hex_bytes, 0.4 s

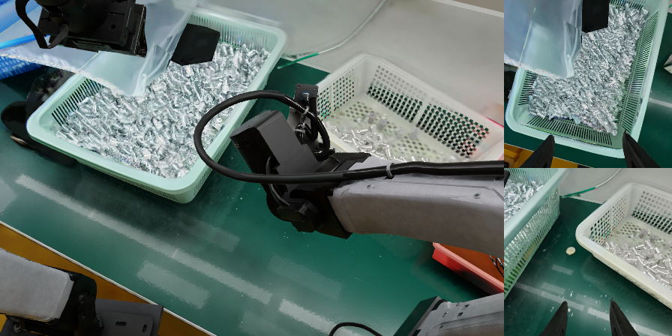R 73 501 392, 16 54 82, 98 -2 -18, 37. L -180 337 436, 9 89 45, 98 -1 -19, 62. Camera 611, 0 82 58, 100 0 0

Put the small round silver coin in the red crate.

72065D9987888A9840958800800800800800800538
